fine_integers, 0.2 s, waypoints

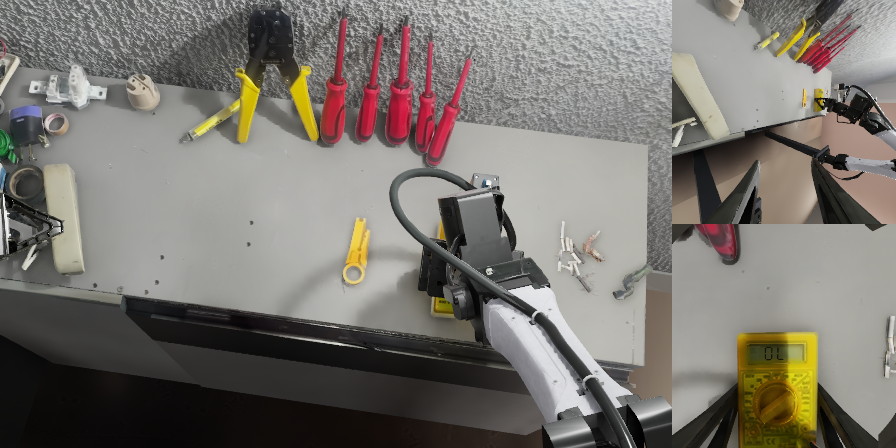R 396 -158 19, 40 2 -92, 7 -100 1, 73. L 292 304 193, 37 -65 -67, 6 -70 71, 50. Camera 76 -56 1023, 32 6 -94, 19 -98 0
39577,-15807,1949,-30644,-1111,-6434,7251,29190,30388,19347,23238,2589,4190,4993

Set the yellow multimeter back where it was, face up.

39624,-15604,2140,-30630,-1211,-6361,9156,29192,30388,19348,23238,2582,4201,5024
